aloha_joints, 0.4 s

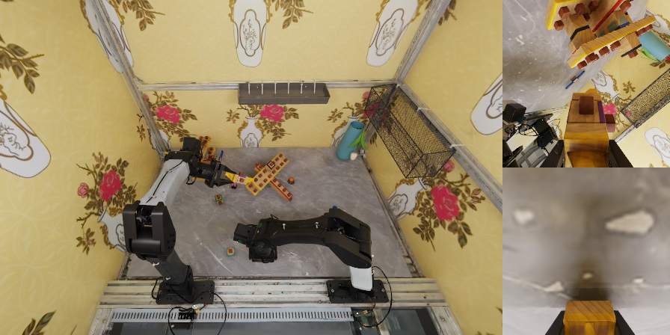R joints 70 113 74 -50 0 72, 119 27 24, 0 1 -100, -2 -100 -1, 30. L joints -5 96 84 -56 53 -65, 355 144 241, 17 -81 -56, 69 -31 65, 31. Camera -141 58 882, 65 1 -76, 0 -100 -2
[-0.080, 1.669, 1.459, -0.972, 0.927, -1.134, 0.35, 1.225, 1.975, 1.284, -0.865, -0.002, 1.250, 0.34]

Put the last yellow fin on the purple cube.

[-0.119, 1.577, 1.365, -0.991, 0.820, -0.791, 0.00, 1.069, 1.887, 1.373, -1.051, -0.209, 1.150, 0.00]
